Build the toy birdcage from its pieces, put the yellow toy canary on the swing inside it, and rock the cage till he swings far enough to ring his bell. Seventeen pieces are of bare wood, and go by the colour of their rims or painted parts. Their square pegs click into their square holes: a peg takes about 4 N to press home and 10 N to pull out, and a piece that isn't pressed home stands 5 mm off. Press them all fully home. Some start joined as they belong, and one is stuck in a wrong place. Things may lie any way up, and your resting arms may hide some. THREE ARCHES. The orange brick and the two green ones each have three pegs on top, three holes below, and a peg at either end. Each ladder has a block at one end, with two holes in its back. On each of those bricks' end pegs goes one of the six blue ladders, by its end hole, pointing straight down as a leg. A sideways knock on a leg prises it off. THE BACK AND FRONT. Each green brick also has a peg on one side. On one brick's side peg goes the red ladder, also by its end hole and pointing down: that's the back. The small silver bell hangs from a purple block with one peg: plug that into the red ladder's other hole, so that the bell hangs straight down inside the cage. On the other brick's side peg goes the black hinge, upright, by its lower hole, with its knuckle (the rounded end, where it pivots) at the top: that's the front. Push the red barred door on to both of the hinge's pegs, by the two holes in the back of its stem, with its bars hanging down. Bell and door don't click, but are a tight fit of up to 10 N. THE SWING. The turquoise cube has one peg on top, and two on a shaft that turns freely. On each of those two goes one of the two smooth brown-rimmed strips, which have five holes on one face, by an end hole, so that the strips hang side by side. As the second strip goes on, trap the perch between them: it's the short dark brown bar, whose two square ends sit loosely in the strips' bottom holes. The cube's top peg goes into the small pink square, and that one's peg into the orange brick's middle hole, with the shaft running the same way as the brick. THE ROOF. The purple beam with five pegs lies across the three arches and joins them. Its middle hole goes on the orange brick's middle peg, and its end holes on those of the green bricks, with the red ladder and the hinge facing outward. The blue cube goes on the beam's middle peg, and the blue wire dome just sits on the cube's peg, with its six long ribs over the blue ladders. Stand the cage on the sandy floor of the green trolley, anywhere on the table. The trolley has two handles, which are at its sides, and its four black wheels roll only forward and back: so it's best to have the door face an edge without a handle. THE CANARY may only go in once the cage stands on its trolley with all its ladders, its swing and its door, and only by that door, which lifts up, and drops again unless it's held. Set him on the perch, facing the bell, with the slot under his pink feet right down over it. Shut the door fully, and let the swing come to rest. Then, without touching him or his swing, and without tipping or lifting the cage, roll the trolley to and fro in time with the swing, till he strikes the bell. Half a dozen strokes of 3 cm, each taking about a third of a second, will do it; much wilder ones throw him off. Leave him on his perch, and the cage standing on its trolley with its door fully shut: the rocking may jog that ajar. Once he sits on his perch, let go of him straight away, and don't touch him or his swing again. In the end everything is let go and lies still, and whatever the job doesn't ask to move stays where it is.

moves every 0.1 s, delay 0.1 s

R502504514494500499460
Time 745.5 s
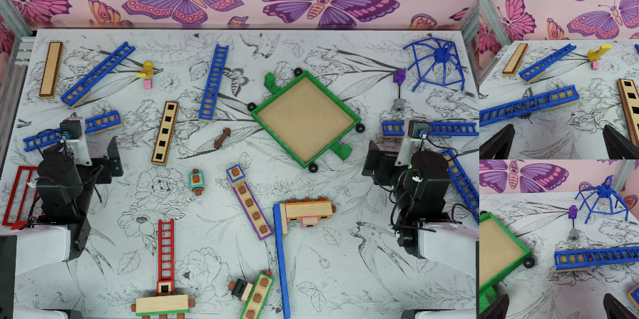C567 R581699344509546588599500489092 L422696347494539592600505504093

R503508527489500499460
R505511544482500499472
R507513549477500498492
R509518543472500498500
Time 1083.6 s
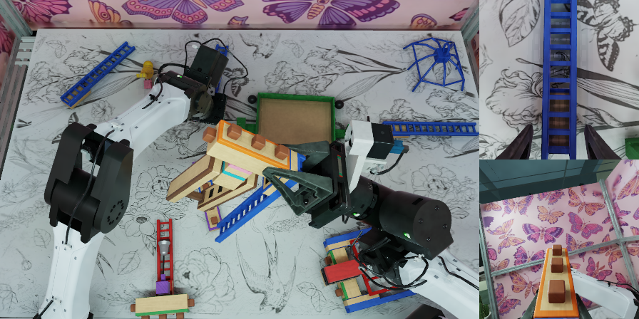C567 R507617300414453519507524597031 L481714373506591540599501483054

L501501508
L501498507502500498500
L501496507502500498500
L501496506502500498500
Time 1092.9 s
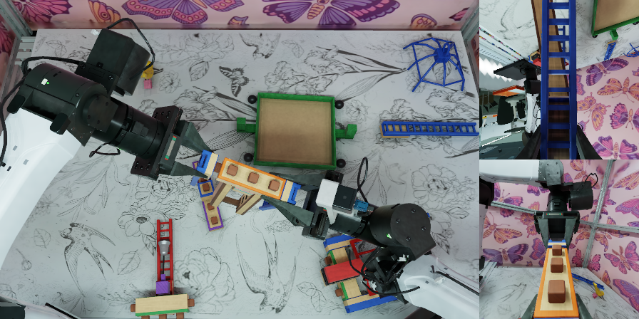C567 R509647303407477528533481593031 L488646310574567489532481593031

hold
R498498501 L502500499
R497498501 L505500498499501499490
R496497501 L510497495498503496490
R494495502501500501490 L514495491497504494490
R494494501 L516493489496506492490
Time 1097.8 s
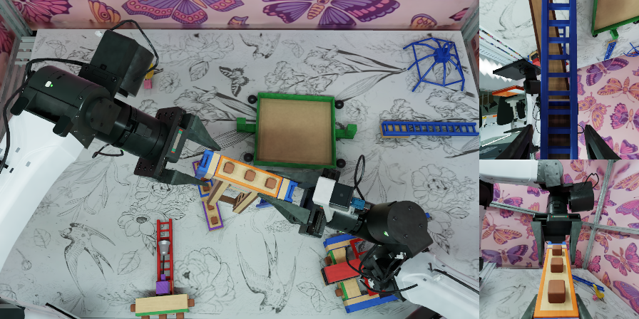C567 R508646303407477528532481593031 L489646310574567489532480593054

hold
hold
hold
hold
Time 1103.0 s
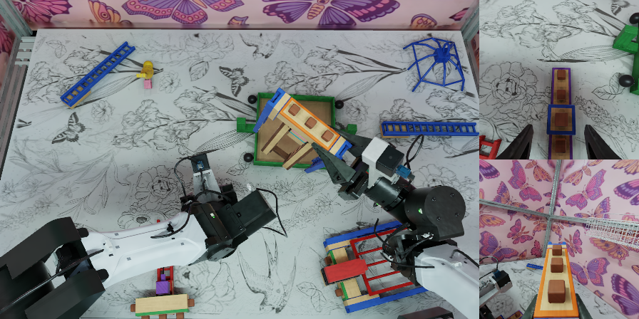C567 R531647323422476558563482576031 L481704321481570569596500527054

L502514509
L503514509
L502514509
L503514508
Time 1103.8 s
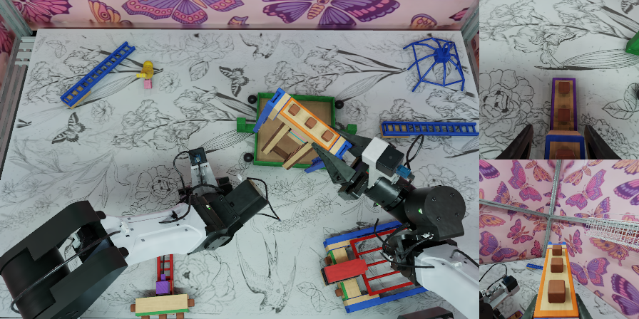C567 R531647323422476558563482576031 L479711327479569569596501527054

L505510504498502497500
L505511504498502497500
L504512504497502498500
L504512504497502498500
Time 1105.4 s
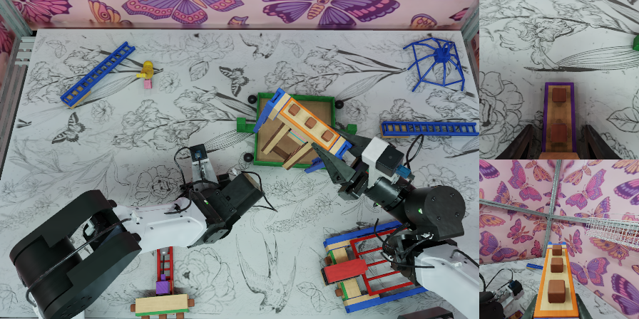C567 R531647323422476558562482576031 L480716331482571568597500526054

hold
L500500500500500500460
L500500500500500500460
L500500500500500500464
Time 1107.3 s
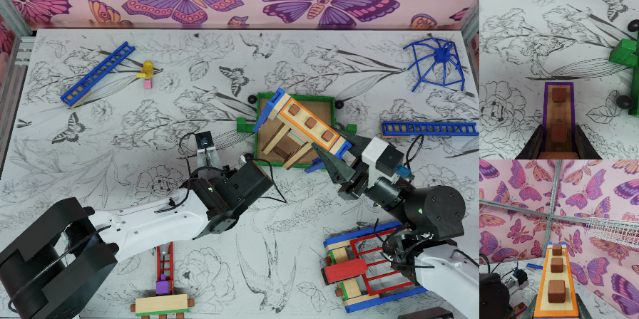C567 R531647323422476558563482576031 L484702331483572567597502523031

L503433470491506508490
L496434467491506509490
L495431468493506507490
L495429468496506506490
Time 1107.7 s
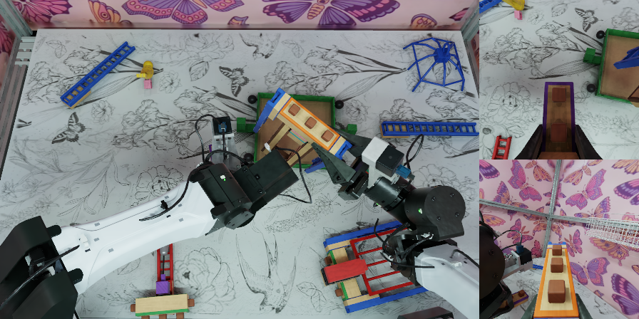C567 R531647323422476558563482576031 L490682325485575564599508515031

L496428471499505503490
L496428473501505501490
L498430477503505498490
L500432481506504496490
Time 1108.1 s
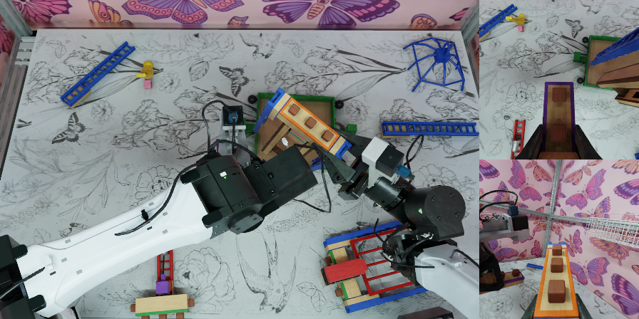C567 R531647323422476558563482576031 L494662318489576564599508508031

L501440486507503494490
L501447490508502493490
R497507489498494498490 L496463494507500496490
R494515479496488497490 L493475497505499498490
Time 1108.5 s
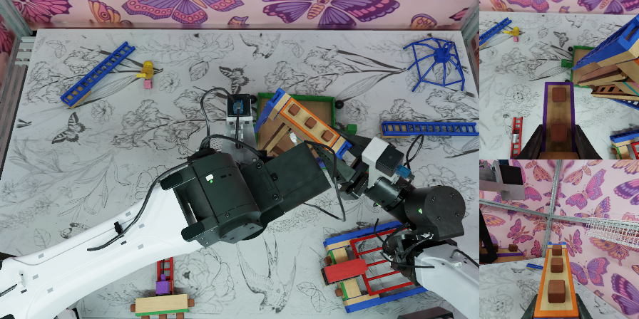C567 R531647323422477558562482576031 L498648314498574567600501503031

R490520471494483495490 L492483498504499500490
R488524466492481495490 L492484499504499499490
R484524464491479495490 L493484500504499499490
R481524465490478495490 L494484500505499499490
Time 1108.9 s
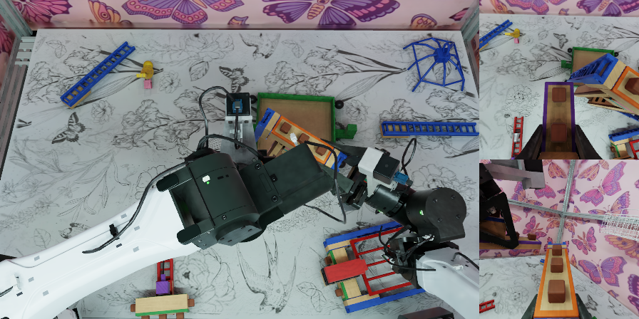C567 R528651317414481548551482584031 L498646314497574567600501503031

R474524467489475494490 L494485500504499498490
R467525468487472493490 L495488499503499498490
R459522473486471492490 L496491499
R455515480487471492490 L498495499
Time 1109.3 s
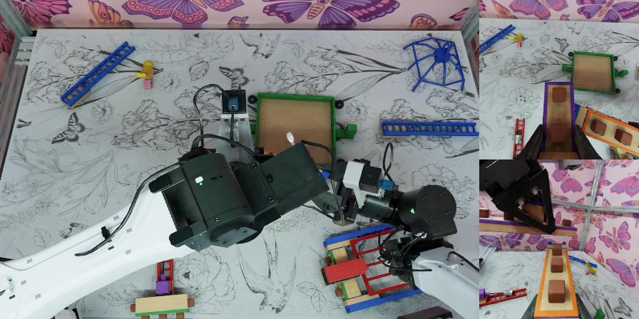C567 R520656309405489528529487595031 L497643314497572570600500503031

R455510486489474493490
R457512489490476493490 L501502500
R473520491491484494490 L501503500
R486525492494490495490 L501503500
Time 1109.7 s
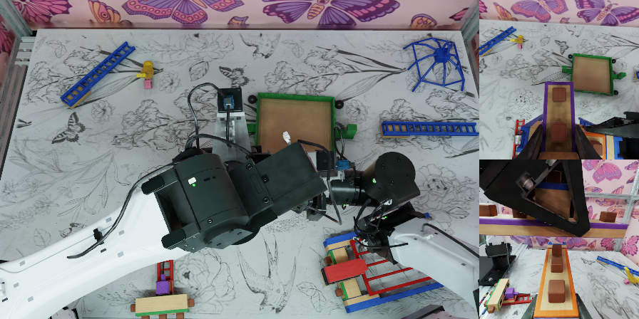C567 R506657307400496503503495600031 L496642314498571570600499504031

R497524492496495497490 L501502500
R499519492498496498490 L501502500
R500515491499497499490 L501502500
R501513490499497499490 L501502500
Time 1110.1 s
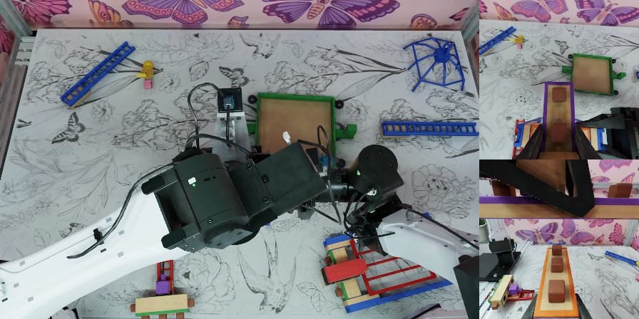C567 R503662308400498500500499600031 L496642314498571570600499504031

R501512490499497499490 L501502500
R501511490499497499490 L501502500
R501510490499497499490 L501517500
R501510490498497498490 L502531500
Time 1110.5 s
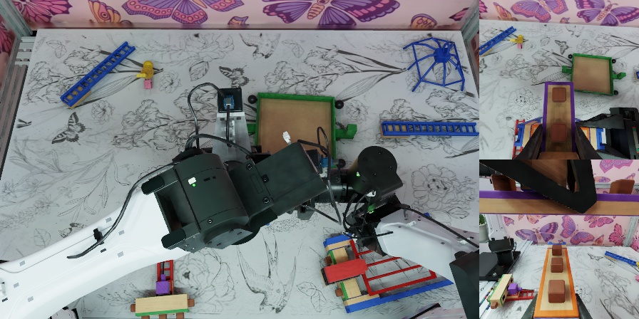C567 R503663308400498500500498600031 L496642314498571570600499504031

R501510490498497498490 L502539500
R500508491498497498490 L505533502
R500506494 L507515503502500495490
R500503497 L506502503503500494490
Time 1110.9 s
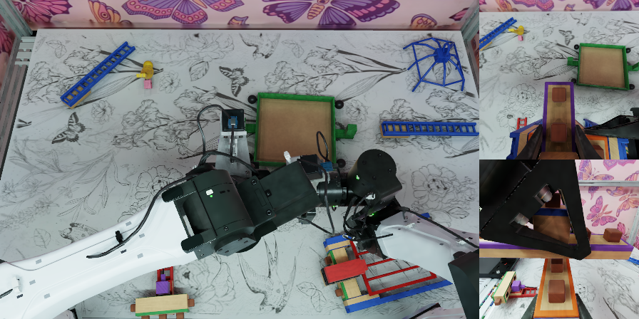C567 R504664306400499498498499600031 L495655313494573569600505504031

R500502499 L505495502503500494490
L502496501502500496490
L501498500
hold
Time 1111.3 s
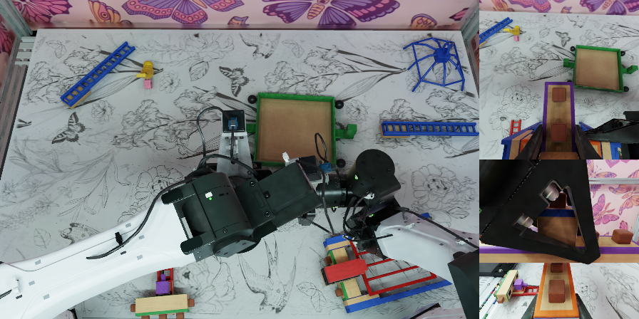C567 R503665306400500497497500600031 L497655314497572570600501504031

hold
hold
hold
hold
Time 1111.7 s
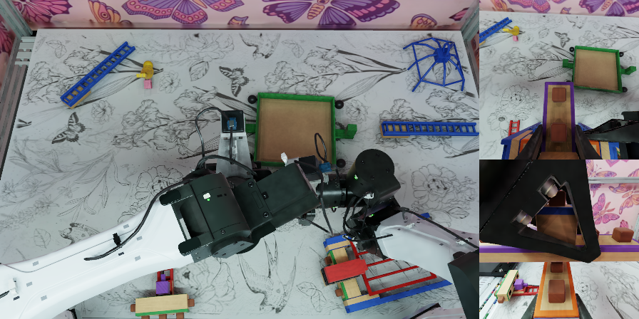C567 R503665306400500497497500600031 L497655314498571570600500504031

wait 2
L500503501
L500506502
L500507502499500500490
L500504502
L501501502
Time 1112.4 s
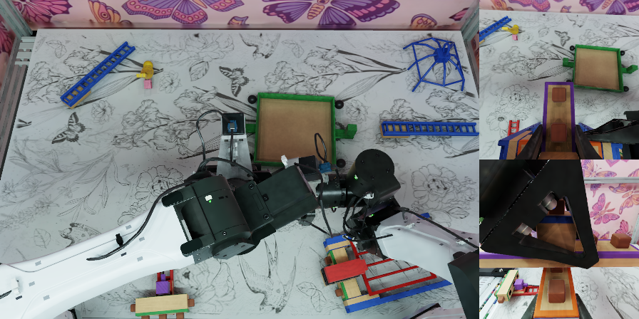C567 R503665305400500497497500600031 L497656314497571570600500504031

L500500502
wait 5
L501502500
L500502500
L500502500
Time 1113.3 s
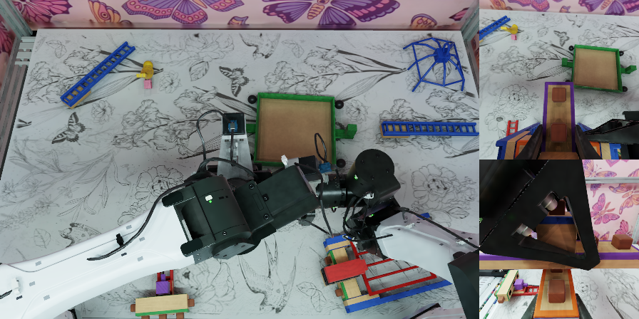C567 R503665305400500497497500600031 L497656314498571570600499504031

L499502500
L499502500
hold
hold
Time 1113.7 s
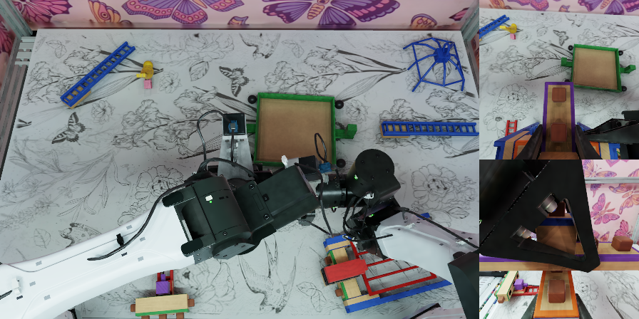C567 R503665305400500497497500600031 L497657314498572570600499503031

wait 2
L499502501
L499503501
L499503501
L500502500
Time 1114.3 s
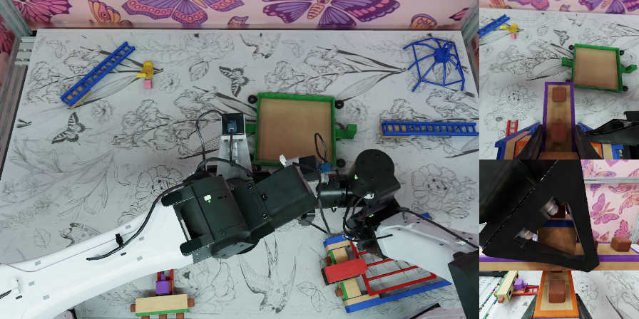C567 R503665306400500497497500600031 L497657314498572570600499503031

hold
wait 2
L500503500499500500490
L500507499
L499517494495501503490
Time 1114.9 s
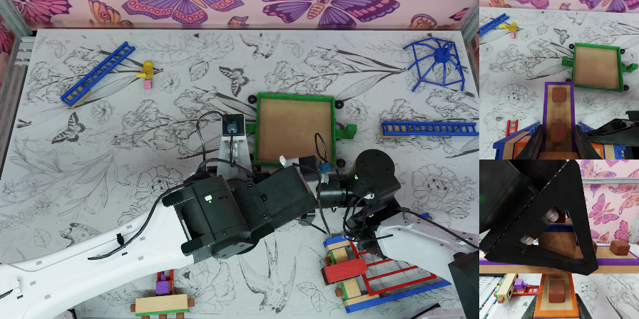C567 R503665306400500497497500600031 L497658314498572569600499503031

L497526490491502506490
L495531487488503508490
L494536483485504510490
L495533484486503509490
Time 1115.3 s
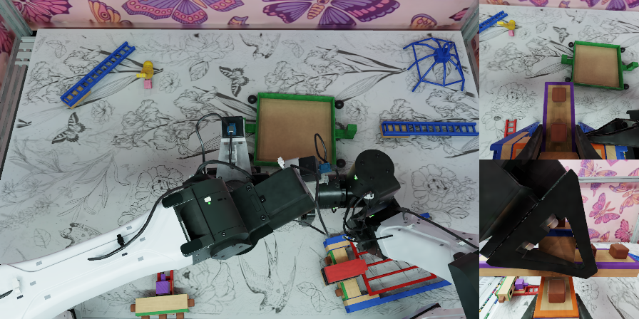C567 R503665305400500497497501600031 L497660313499573569600499503031

L494530485487503509490
L494530485487503509490
L494530485487503509490
L496522490491502507490
L498513495495501504490
L499504499499500502490
L501496503503499500490
L501497502
L500498502
L500498502
L500498502
L500498502
L500498502
L500498502
L500498502
L500498501
L500498501
hold
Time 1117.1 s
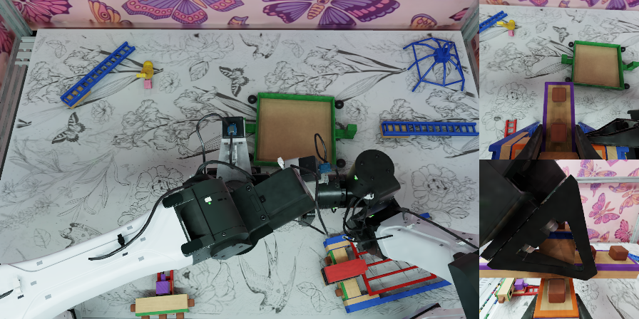C567 R503665305400500497497501600031 L497660314499572569600499503031

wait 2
R500499499500500501525
R500499499500500500525
R500500500500500500522
R500508499495500498500 L501498501
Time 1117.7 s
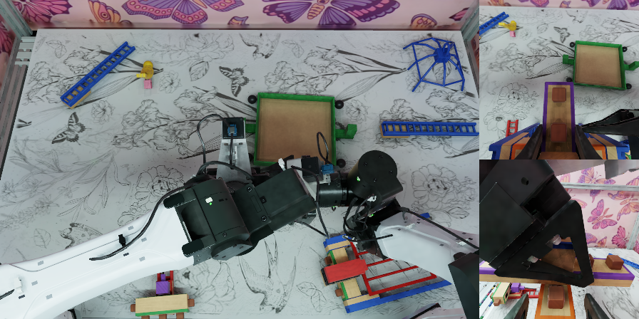C567 R503663306400497497497495600054 L497660314498572569600500503031

R501512499493500497500 L501498501
R501512499493500497500 L502498501
R501512499493500497500 L502498501
R500511498494500497500 L501498501
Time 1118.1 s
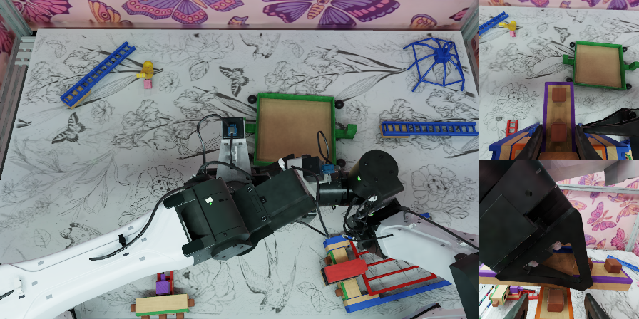C567 R503662306400497497497494600054 L497660314498572569600500503031

R501510498495500498500 L501498501
R501508499496500498500 L501498501
R500504500 L501498501
L501498501
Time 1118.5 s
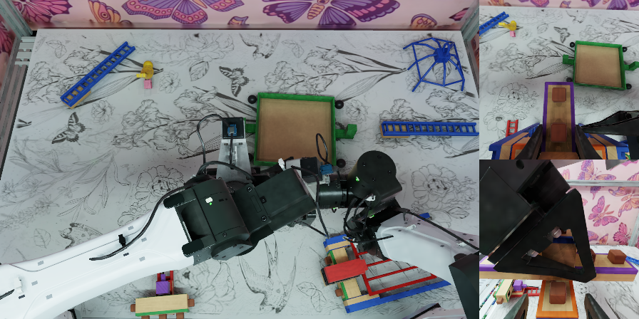C567 R504665305400499497497499600054 L497660314498572569600500503031

L501498501
L501498501
L501498501
L502498501
L501499501
hold
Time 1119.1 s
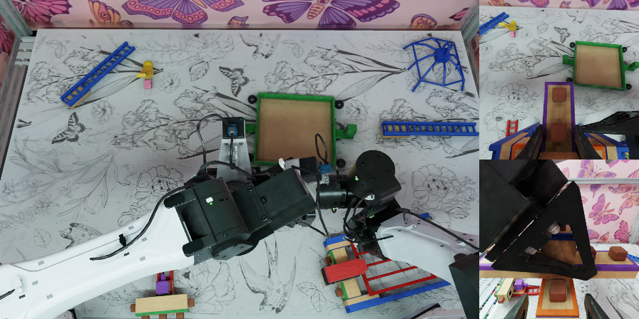C567 R504665305400500497497500600054 L497660314498572569600500503031

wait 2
L501495500
L500492500
L500489500
L499489499499500501490
L497494498
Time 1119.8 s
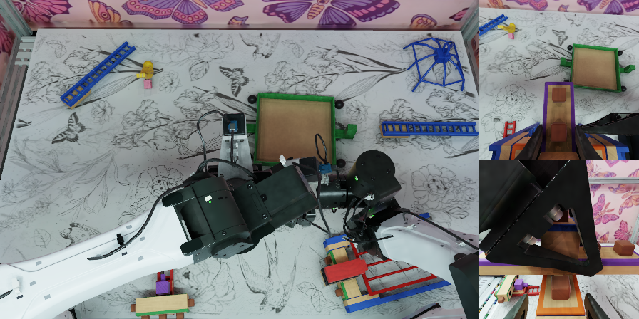C567 R504665305400500497497500600054 L498657314499571570600498503031

L496499498498500503490
L496502497498500503490
L496502498498500503490
L497501498
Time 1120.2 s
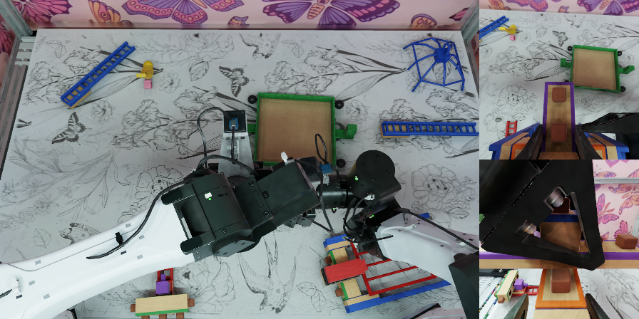C567 R504665305400500497497500600054 L498656314499572570600499503031

L498500498
L498500499
hold
hold
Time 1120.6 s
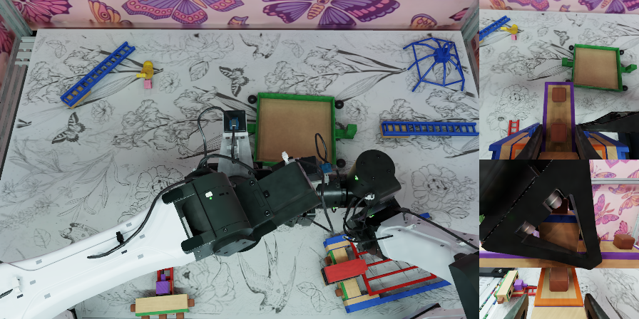C567 R503665305400500497497500600054 L497656314498572569600500503031

hold
hold
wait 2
L500493500
L500486500
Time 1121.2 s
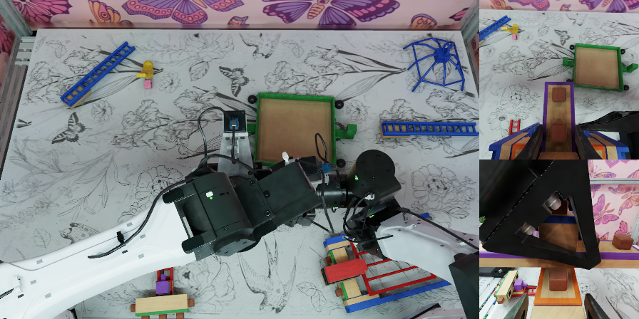C567 R503665305400500497497500600054 L497656314497572569600501503031

L493481500501501501490
L486482499
L479485498501501505490
L474481498502501506490
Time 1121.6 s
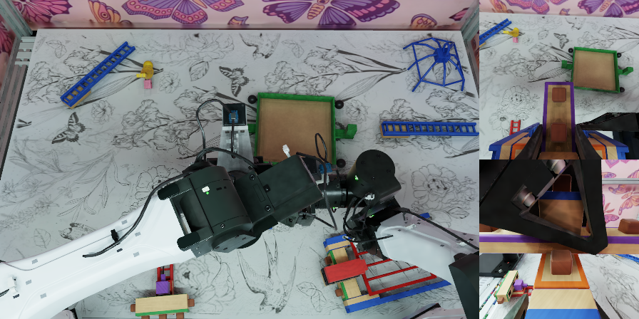C567 R503665305400500497497500600054 L497652314497572569600501503031

L473475498504502505490
L472471498505502504490
L470470498505502504490
L470471498505502505490
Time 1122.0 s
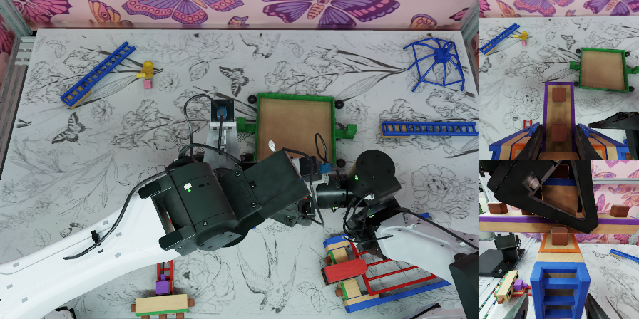C567 R503665305400500497497500600054 L491648314495572570600505502031

L462468500506500505490
L454463501507499504490
L464469511507493495490
L478476520507488486490
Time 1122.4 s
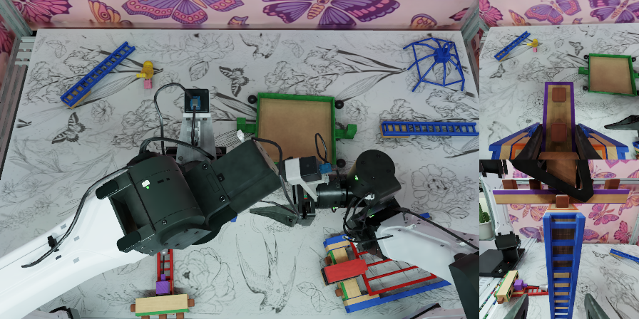C567 R503665305400500497497500600054 L482641315492569572600507504031

L495488521506488484490
L507496518504491484490
L513499512503495486490
L514501510502496488490
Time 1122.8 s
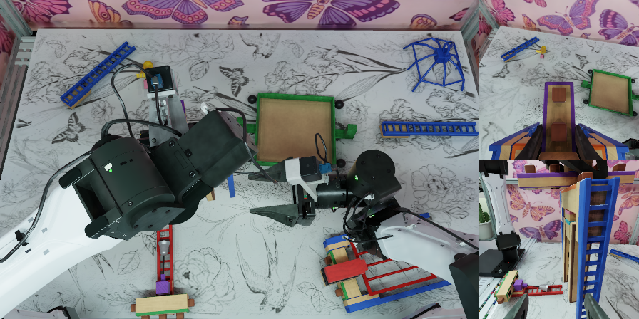C567 R503665305400500497497500600054 L477637320491567574599496516031

L513501509502497489490
L512501509501497490490
R509500501 L510499507501498491490
R517500502 L509499505501499493490
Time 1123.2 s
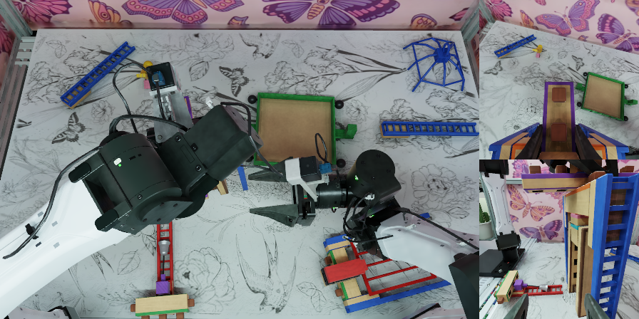C567 R503665305400500497497500600054 L479638322492567574598490520031

R536501502 L507498503501500494490
R551501501500500500500 L507497502501501495490
R545498499495502500500 L507497502501501495490
R530495497490502499500 L506497502501501495490
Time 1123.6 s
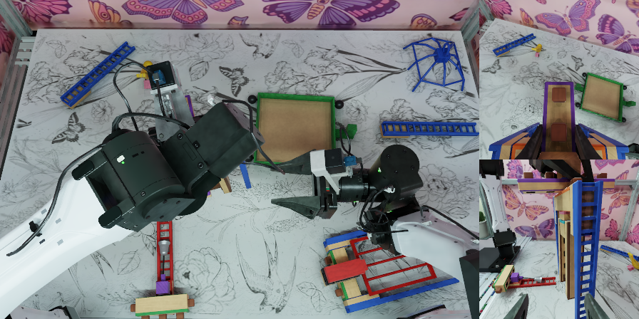C567 R515665310400499503503500600054 L479638323492567574597489521031

R500497494483504495500 L505497502501501495490
R481503494476508490500 L504498501501501497490
R473513490474511483500 L502498500
R474525488474515476500
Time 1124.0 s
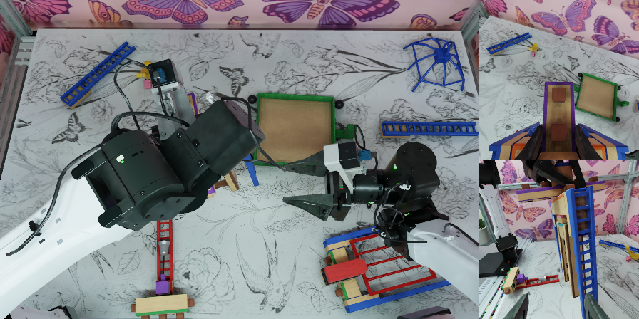C567 R516661308400503506506511599054 L481638324495567574597485520031

R486543479475516466500
R495556471477515458500
R510564464482511451500
R522569459485507447500
